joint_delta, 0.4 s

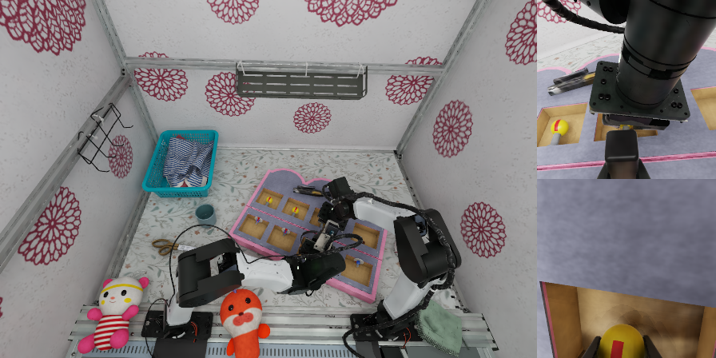R joints 19 101 59 -29 -10 47, 344 -162 36, 28 24 -93, -39 -86 -34, 28. L joints -76 112 64 17 -51 -18, 240 -129 131, 89 -33 -31, -39 -91 -14, 15. Camera -147 49 876, 64 0 -77, 1 -100 1

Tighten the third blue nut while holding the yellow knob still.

R500500500500500500472 L491482477497503494485
